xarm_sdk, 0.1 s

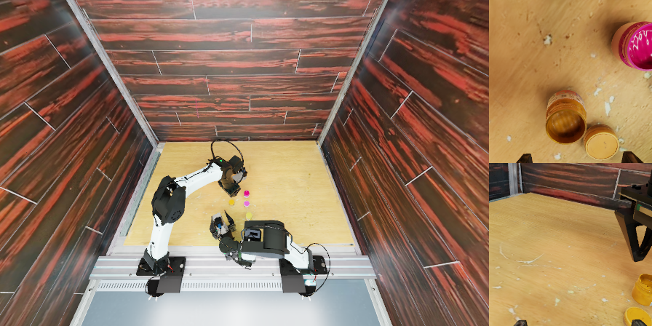R 198 65 87, 93 37 -6, 38 -92 12, 62. L 339 13 66, 8 -11 -99, -75 -66 1, 56. Camera -112 -56 884, 62 0 -79, 0 -100 0
right.set_servo_cartesian([197.8, 65.0, 86.8, 117.4, -82.1, 84.8])
right.set_gripper_position(579)
left.set_servo_cartesian([339.4, 13.3, 65.7, 179.4, -7.7, -48.5])
left.set_gripper_position(522)

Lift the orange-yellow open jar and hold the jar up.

right.set_servo_cartesian([197.9, 65.1, 86.9, 117.5, -82.1, 84.7])
right.set_gripper_position(580)
left.set_servo_cartesian([347.0, 16.1, 65.9, 180.1, -8.6, -48.2])
left.set_gripper_position(527)
